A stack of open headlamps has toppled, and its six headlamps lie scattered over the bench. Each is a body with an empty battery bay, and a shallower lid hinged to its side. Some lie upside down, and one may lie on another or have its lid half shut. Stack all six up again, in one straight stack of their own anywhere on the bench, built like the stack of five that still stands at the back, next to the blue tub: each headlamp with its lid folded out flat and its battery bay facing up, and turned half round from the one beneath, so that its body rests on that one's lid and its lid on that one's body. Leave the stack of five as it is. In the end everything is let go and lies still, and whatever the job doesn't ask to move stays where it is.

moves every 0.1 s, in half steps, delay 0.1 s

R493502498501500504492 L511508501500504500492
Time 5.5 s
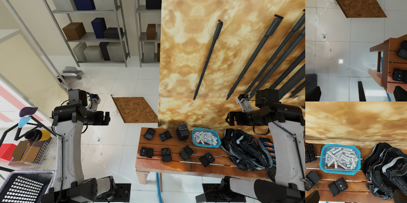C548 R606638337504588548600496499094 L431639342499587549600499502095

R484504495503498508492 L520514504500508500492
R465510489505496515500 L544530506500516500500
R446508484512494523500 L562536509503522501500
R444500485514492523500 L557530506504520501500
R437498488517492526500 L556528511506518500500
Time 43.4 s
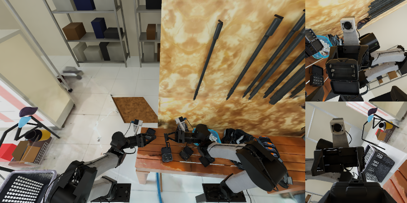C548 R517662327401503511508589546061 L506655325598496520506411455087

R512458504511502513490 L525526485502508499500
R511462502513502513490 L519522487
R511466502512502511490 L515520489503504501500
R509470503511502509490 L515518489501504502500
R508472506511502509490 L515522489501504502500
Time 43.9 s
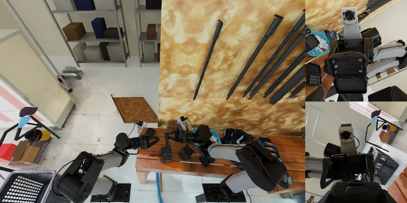C548 R518660327401499511504589545061 L510658323599495515503412453087

R508474506513502506490 L518524490499504503500
R508474506513502506490 L514520491
R508480504510502505490 L508514493
R504482501508502504490 L505510496
R502486499507500502490 L505512496
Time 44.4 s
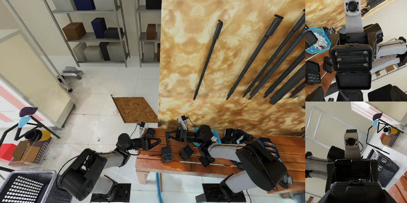C548 R519658328401497512503588548061 L512660322599496512502412453087

R502490499 L505512496
R502492499 L503512497
R500494500 L501512497
L501510497
L501510497
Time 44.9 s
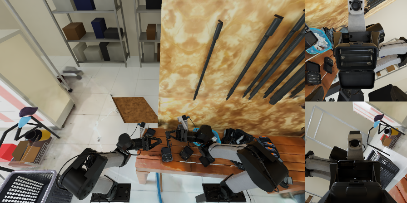C548 R519657327401496512502587550061 L513660322599496512502412453087

L499506498
hold
hold
hold
L506498500499502498500
L513496502
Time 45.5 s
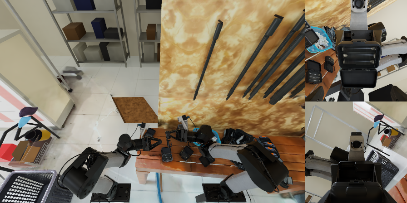C548 R519657327401496512502586550061 L513661322599496513503412453087

L528496503
L536490507
L539484510501502497500
L528482514
L523488513
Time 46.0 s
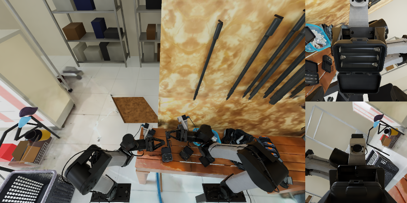C548 R519657328401496512503587550061 L518661321599496510501411454087

L521492512
L525494513
L525492513
L523492511
L518494511
